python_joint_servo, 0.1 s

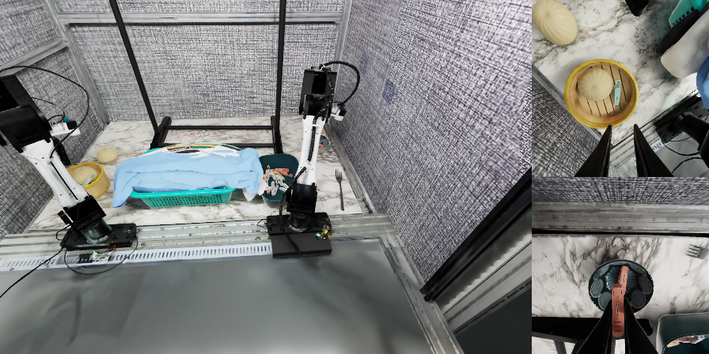R joints -17 128 114 -72 9 73, 423 -453 103, 1 -16 -99, -100 -1 -1, 13. L joints 45 89 74 -79 15 79, 207 449 157, 12 -25 -96, -56 -82 14, 26. Camera -496 -160 669, 75 -6 -66, -8 -100 0
right.servo_j([-0.291, 2.234, 1.984, -1.263, 0.159, 1.266])
right.gripper.move(0.013)
left.servo_j([0.786, 1.558, 1.288, -1.385, 0.267, 1.371])
left.gripper.move(0.026)

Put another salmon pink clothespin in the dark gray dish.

right.servo_j([-0.294, 2.315, 2.040, -1.237, 0.167, 1.252])
right.gripper.move(0.000)
